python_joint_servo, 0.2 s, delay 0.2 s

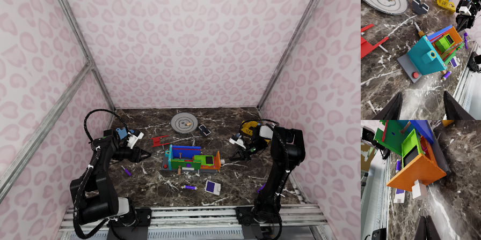R joints -13 119 71 -79 -50 -86, 268 -231 64, -23 83 -51, 73 -20 -66, 0. L joints 16 77 54 -64 55 45, 253 233 167, 25 -78 -57, -58 -59 55, 57. Camera -140 64 874, 66 -1 -75, -2 -100 0
right.servo_j([-0.220, 2.073, 1.242, -1.387, -0.872, -1.500])
right.gripper.move(0.000)
left.servo_j([0.282, 1.351, 0.943, -1.109, 0.965, 0.780])
left.gripper.move(0.057)

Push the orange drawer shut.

right.servo_j([-0.223, 2.087, 1.216, -1.383, -0.900, -1.510])
left.gripper.move(0.059)
